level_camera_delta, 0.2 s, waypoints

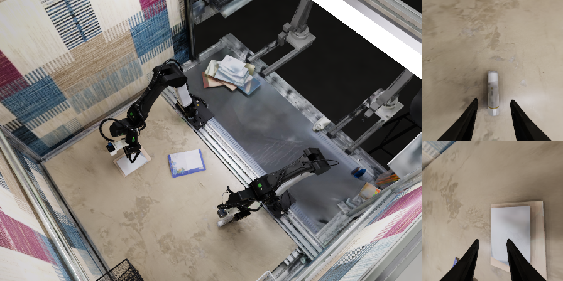R -393 1422 617, -16 80 -58, -54 43 73, 46. L 80 1422 339, -48 84 -27, -48 0 88, 53. Camera 1491, 0 89 45, 100 0 0

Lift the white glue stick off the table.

R552475449474502491499 L497541496500497501499
